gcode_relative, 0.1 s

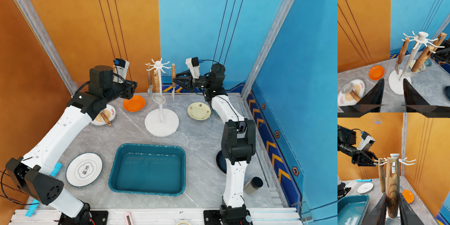R 506 -89 355, 15 99 5, 99 -15 -2, 23. L 446 102 377, 84 -37 -39, -38 -92 7, 40. Camera -124 -54 868, 64 0 -77, -1 -100 0

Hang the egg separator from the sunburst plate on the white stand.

T1 G91 G1 X0.0 Y0.0 Z0.0 A0.0 B0.0 C0.0 S18.1
T2 G91 G1 X5.6 Y8.4 Z-8.8 A0.0 B2.1 C2.0 S39.1
